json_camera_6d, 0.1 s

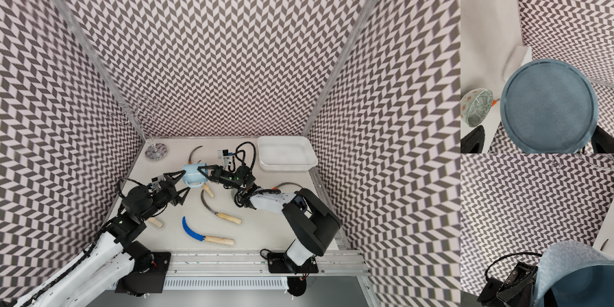R -121 65 619, -95 -31 7, -3 30 95, 9. L -190 116 630, 59 -47 65, -3 -83 -56, 93. Camera 798, -1 -63 -78
{"right": {"position": [-0.121, 0.065, 0.619], "rotation": [0.319, -0.902, 0.290, -0.028, 0.297, 0.954], "gripper": 0.009}, "left": {"position": [-0.190, 0.116, 0.630], "rotation": [-0.803, -0.312, 0.507, -0.034, -0.826, -0.563], "gripper": 0.093}}

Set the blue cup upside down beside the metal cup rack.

{"right": {"position": [-0.117, 0.058, 0.608], "rotation": [0.335, -0.905, 0.264, -0.049, 0.263, 0.964], "gripper": 0.000}, "left": {"position": [-0.188, 0.104, 0.633], "rotation": [-0.806, -0.314, 0.501, -0.046, -0.812, -0.582], "gripper": 0.094}}
